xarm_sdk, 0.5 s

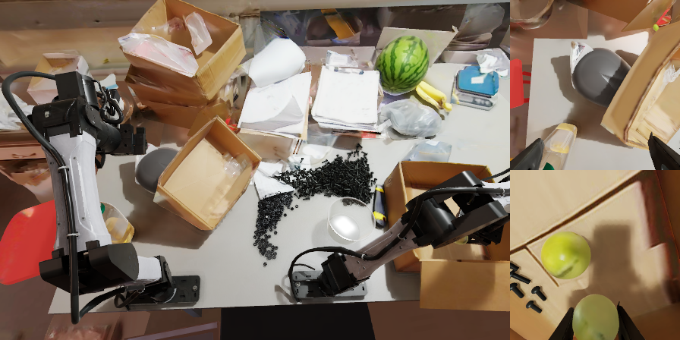R 102 -612 68, -1 -2 -100, -57 -82 2, 36. L 273 280 312, 48 2 -88, 3 -100 -1, 92. Camera -177 -34 865, 55 0 -83, -3 -100 -2
right.set_servo_cartesian([101.8, -611.5, 68.2, 179.0, -0.3, -34.9])
right.set_gripper_position(332)
left.set_servo_cartesian([272.7, 279.9, 311.6, -179.3, -28.5, 1.3])
left.set_gripper_position(850)

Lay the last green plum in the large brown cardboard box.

right.set_servo_cartesian([99.5, -608.9, 52.5, 180.6, 0.9, -34.1])
right.set_gripper_position(299)
left.set_servo_cartesian([272.8, 279.9, 311.7, -179.3, -28.5, 1.2])
